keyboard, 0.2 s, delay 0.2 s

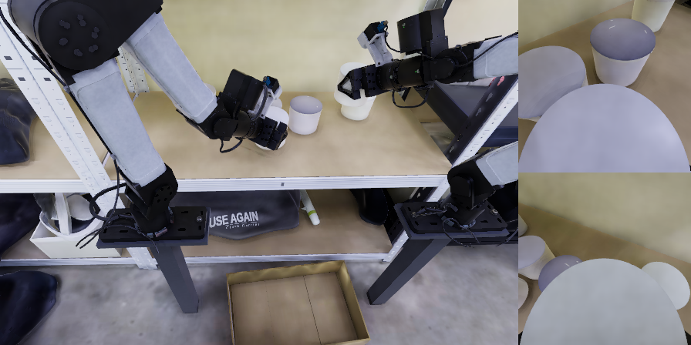R 253 332 639, -40 56 73, 88 0 48, 89. L 41 432 574, 50 57 66, 80 0 -60, 88. Camera 970, 2 72 69, 100 -3 0

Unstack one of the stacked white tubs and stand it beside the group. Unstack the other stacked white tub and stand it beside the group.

R> a11 r1 s19 q3 x17 L> d1 r1 w1 x15
